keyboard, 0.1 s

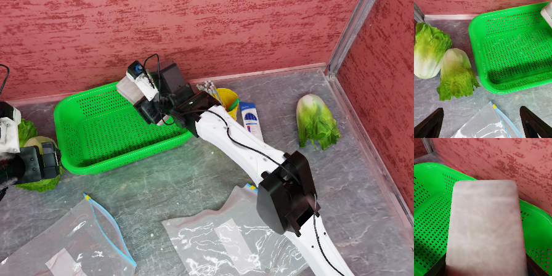R -164 606 500, -62 55 56, 62 -9 78, 66. L -360 526 276, -10 77 63, 99 -1 16, 92. Camera 750, 0 85 53, 100 0 0

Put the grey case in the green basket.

R> d1 f12 k1 l1 x41
